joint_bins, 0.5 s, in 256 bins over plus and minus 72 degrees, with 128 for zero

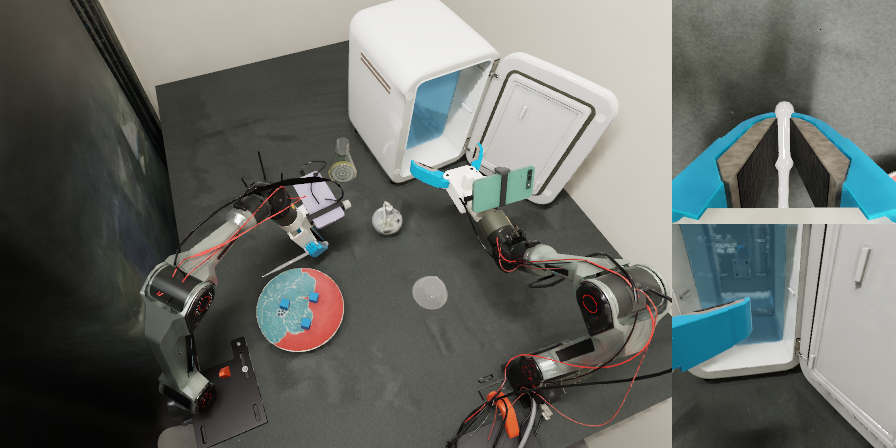R joints -3 89 -31 -4 -55 141, 483 -225 232, 96 27 -11, 27 -96 -1, 157. L joints 42 105 -85 -13 57 175, 363 89 28, 17 -30 -94, -89 -46 -1, 8. Camera -173 50 962, 54 -1 -84, -4 -100 -2

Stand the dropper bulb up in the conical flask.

128 128 128 128 128 128 255 130 115 120 129 118 121 3
